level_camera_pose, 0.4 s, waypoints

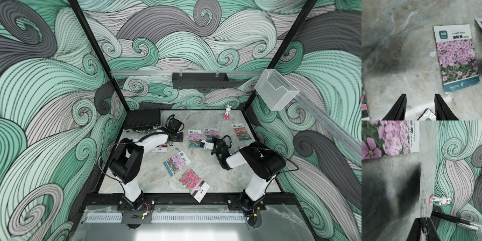R 251 740 445, -1 36 93, -1 -93 36, 5. L -11 711 433, 28 86 42, 96 -22 -19, 37. Camera 795, 0 77 64, 100 0 0
R563685361499536593499407536005 L497678358528586542596478481037

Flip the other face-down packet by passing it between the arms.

R562686362499542591499409542038 L495680355530592525593478471038
